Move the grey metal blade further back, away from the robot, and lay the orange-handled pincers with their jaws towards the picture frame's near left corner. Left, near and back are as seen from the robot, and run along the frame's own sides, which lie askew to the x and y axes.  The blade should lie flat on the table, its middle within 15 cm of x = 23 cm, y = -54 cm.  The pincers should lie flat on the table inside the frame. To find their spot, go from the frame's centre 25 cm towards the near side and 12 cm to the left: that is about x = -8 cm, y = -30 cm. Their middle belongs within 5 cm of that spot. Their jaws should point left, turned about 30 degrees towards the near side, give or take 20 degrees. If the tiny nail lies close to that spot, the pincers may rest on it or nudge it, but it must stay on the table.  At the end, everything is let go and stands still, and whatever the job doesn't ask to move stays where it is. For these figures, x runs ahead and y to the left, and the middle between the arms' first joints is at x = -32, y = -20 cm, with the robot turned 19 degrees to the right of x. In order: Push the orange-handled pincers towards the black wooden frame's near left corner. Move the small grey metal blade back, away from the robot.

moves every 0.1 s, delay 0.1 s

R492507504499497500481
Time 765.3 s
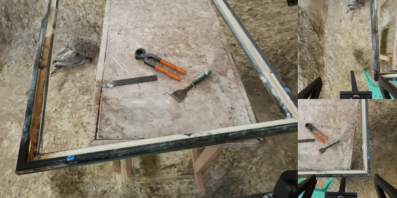C555 R570542335491588547598501518093 L397545310495590543599499515093

R484514509498494500481
R471528517496490499489
R462536524495486498500
R456542530494484497500
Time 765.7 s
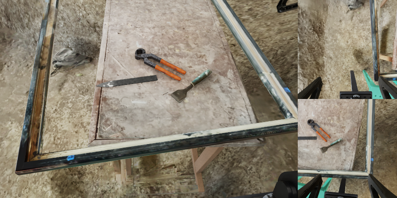C555 R562550338487590541596501528075 L397545310495590543599499515093

R454543534495484497500
R453543535496484497500
R452544534497483497500
R452544534497482496500
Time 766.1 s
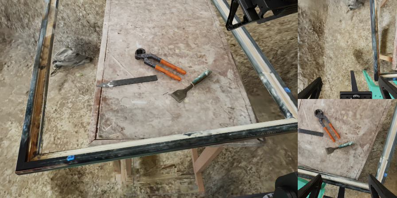C555 R546565347483594529589502545075 L397545310495590543599499515093

R451544534497481496500
R451544534497481496500
R450539535498480496500
R449536536500480496500
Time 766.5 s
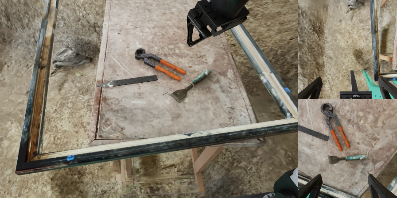C555 R531582356483597518579503562075 L397545310495590543599499515093

R448536535499479496500
R450538532498480495500
R453539530498480495500
R462534521497483494500
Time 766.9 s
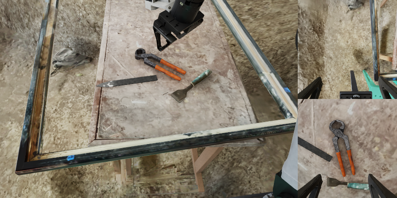C555 R513596368484598513565501576075 L397545310495590543599499515093

R471527514497485494500
R485515504497490495500
R495506498497494497500
R502501494497496497500
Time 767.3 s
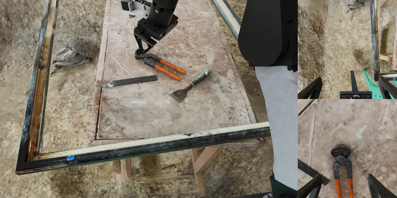C555 R505603372485598511556499583075 L397545310495590543599499515093

R502500495498498498500
R502500496498498498500
R502501496498499498500
R501501497
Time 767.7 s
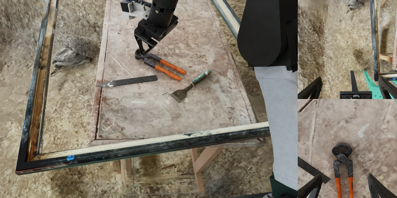C555 R505602372486598510555499584075 L397545310495590543599499515093

R501502497
R500503498
R500503498
R499502499
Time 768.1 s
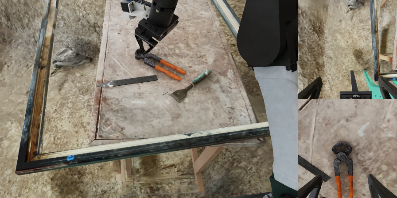C555 R506603371487599509555500584075 L397545310495590543599499515093

hold
hold
hold
hold
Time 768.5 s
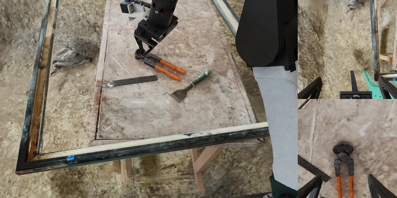C555 R506603371487599509554500584075 L397545310495590543599499515093

hold
R502506497500499500500
R504513493500498500500
R506524489
R505526491501497501500
R500514500505497503500
R496503507507498505500
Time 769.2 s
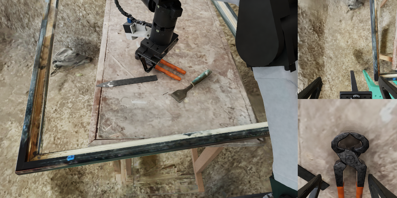C555 R509615366491600502552503585075 L397545310495590543599499515093

R496503508506499505500
R497506506504499504500
R497506504503499503500
R498505503502500503500
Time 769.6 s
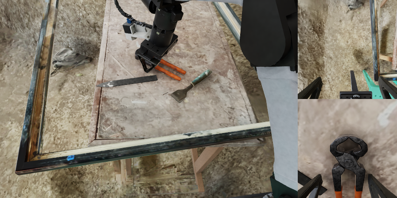C555 R508615367489599506552500586075 L397545310495590543599499515093

R499505501
R499505500
R500505499
R500505499
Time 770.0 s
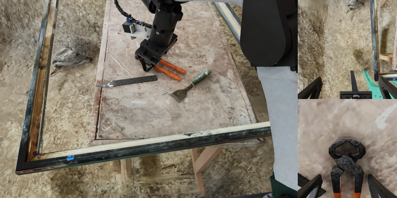C555 R508615368488599507552500586075 L397545310495590543599499515093

R499505499
R499505499
R499505499
R499505499
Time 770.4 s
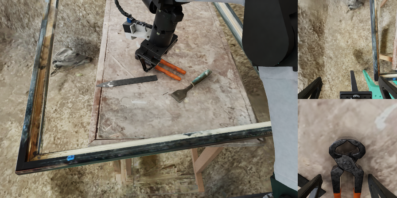C555 R508615368488599508552500586075 L397545310495590543599499515093

R499505499
R499505499
R499505499
R499505499500500501460
R500505499500500501460
R501505498499500500470
R502505497498500500486
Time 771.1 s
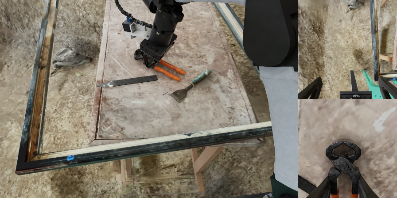C555 R507615368486599509552499586042 L397545310495590543599499515093

R502505497498500499486
R501505497498500499486
R501489496
R501473495
R499459491
R496444489
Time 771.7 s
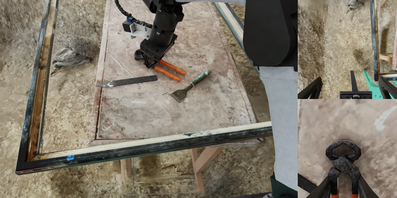C555 R508614366488599506552501586042 L397545310495590543599499515093

R494448493
R493455497504500503490
R496462500504501503490
R497464502505501503490
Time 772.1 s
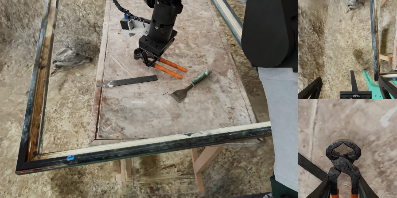C555 R507610364489599503551503586042 L397545310495590543599499515093

R496463504506501504490
R496463506506501504490
R495464506506501504490
R495470506506501504490
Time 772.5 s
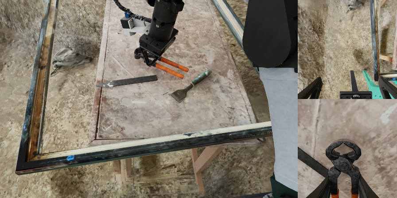C555 R507606365489599505551502586042 L397545310495590543599499515093

R497482503504500502490
R499497500
R500507499
R500509499
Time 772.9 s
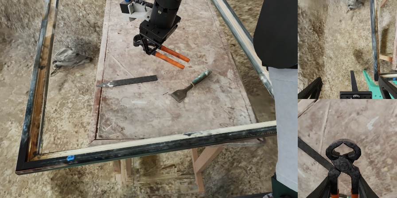C555 R506599365486599508551500586042 L397545310495590543599499515093

R500509500
R500508500
R500508500
R500508500
R500508501
R500508501
R501507501
R501504501
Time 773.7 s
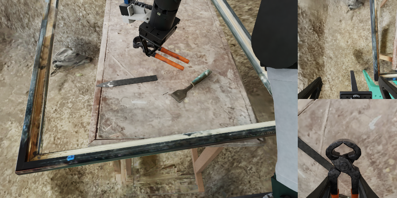C555 R506601365487599508551500586042 L397545310495590543599499515093

hold
hold
hold
hold
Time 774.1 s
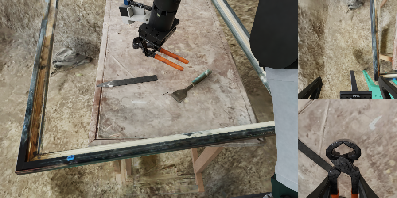C555 R506601365487599508551500586042 L397545310495590543599499515093

hold
R497500490500493500490
R492499480500486500490
R485497466500475500490
R478487458502467502490
R473477454503462505490
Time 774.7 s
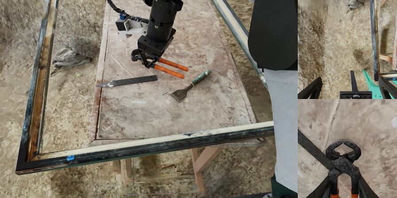C555 R505607358490600501539503592042 L397545310495590543599499515093

R472472454504460507490
R472474455503460507490
R474479453502459506490
R475483451501459505490
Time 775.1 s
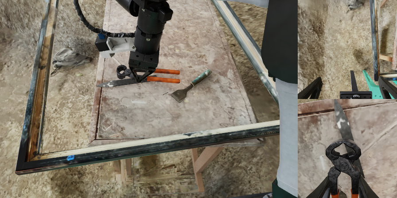C555 R497604343488599498501502600042 L397545310495590543599499515093

R477484449500459504490
R478488449500459504490
R479492450500459504490
R485506458499466504490
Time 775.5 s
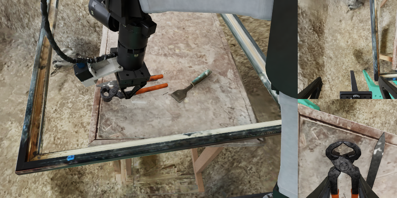C555 R488605326489599492456502590042 L397545310495590543599499515093

R489517469499474504490
R493518484500484504490
R495515494500492504490
R494511499500496505490
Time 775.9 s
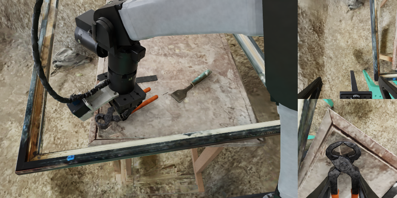C555 R487611318491599489439503579042 L397545310495590543599499515093

R496511499500498503490
R498507497
R499504497
R500502497
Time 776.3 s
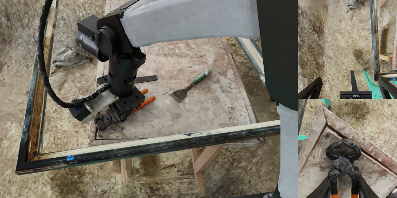C555 R485614319488599492437499578042 L397545310495590543599499515093

R501502496497499500490
R502502495497499500490
R502502495497499500490
R502502495497500500490
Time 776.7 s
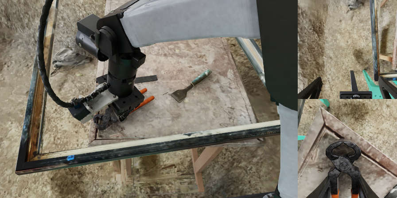C555 R485614319487599492437499578042 L397545310495590543599499515093

R501501496497500500490
R501500497
R501500497
R502499498
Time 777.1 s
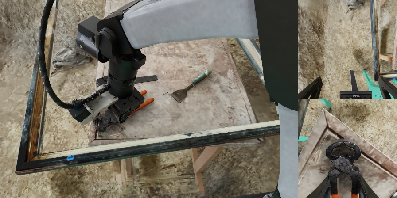C555 R485615318487599490437500577042 L397545310495590543599499515093

R502499499
hold
hold
hold
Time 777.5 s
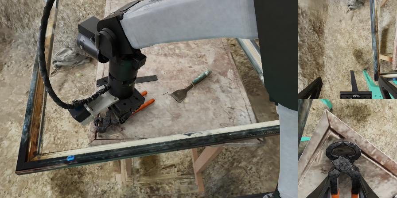C555 R485615318487599489437501577042 L397545310495590543599499515093

hold
hold
R500499501500500500519
R500499501500500500519
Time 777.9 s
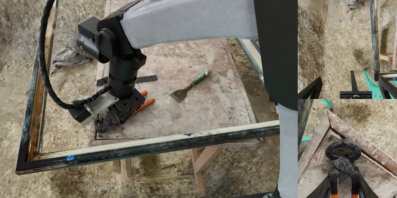C555 R486615317487599489437501577045 L397545310495590543599499515093

R500499501500500500515
hold
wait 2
R499488501
R499477501
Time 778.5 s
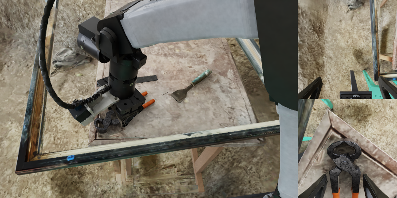C555 R486614317488598488437502577059 L397545310495590543599499515093

R500462510500504502500
R503450518498509503500
R508459538496517506500
R512474552494523509500
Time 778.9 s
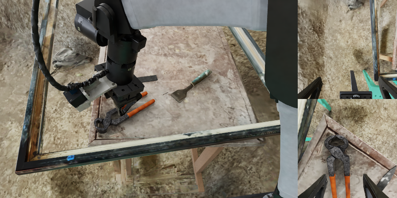C555 R484602325483598489442499581059 L397545310495590543599499515093

R515493558493526509500
R512508559491526509500
R505514547492521508500
R500513538493517508500
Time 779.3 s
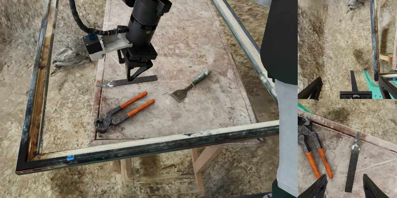C555 R490600346470595491467499594059 L397545310495590543599499515093

R495507521496511506500
R491503510498506505500
R491502502499503503500
R492503501
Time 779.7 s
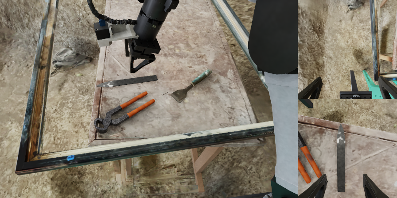C555 R491601351466594490475501597059 L397545310495590543599499515093

R493504501
R493504501
R494504501
R495504500
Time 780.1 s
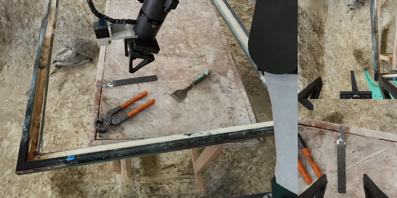C555 R490601351465593490476501597059 L397545310495590543599499515093

R497504500
hold
hold
hold
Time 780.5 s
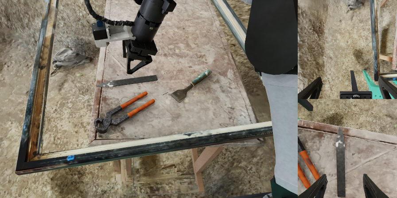C555 R490602351465593490476501597059 L397545310495590543599499515093

hold
R500508496500499500487
R499517492500499500487
R499528489500499500492
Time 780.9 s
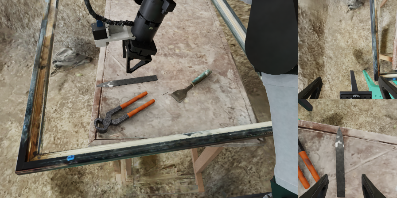C555 R489604351464593491476500597048 L397545310495590543599499515093

R499533488
R499524493
R498516499503500502500
R498510503503501502500
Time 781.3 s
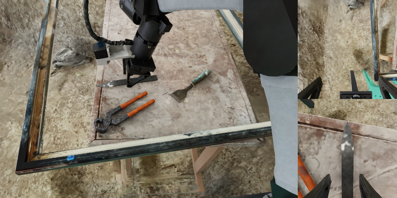C555 R489614347466593488475503597047 L397545310495590543599499515093

R499509502
R501510500
R502512498
R503511497
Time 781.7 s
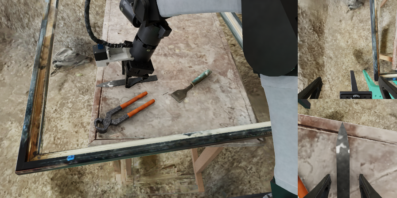C555 R488615348464593491476500597047 L397545310495590543599499515093

R504510496
R505510495
R505511495
R505511495
R506511495499500497500
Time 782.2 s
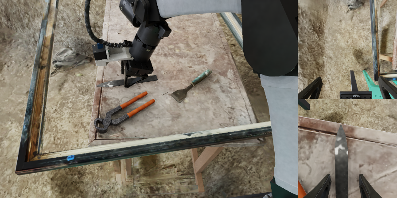C555 R488615349463592491476500597047 L397545310495590543599499515093

R506510495499500497500
R506510496499499497500
R505510495498499497500
R505510495498499497500
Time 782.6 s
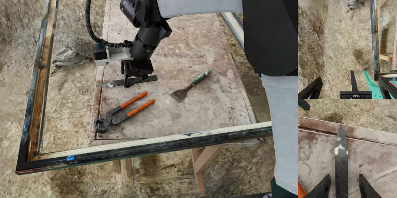C555 R488615349462592492476499597047 L397545310495590543599499515093

R505510495498500497500
R505510495498500497500
R505510495498500497500
R505510495498499497462
R506510495498499497462
R506510497499500496479
R506510498499500496491
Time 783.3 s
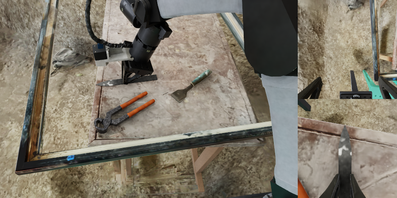C555 R488615348462592491476500597019 L397545310495590543599499515093

R506510498499500496491
R506510498499500496491
R506503498499500496490
R506496498500500496490
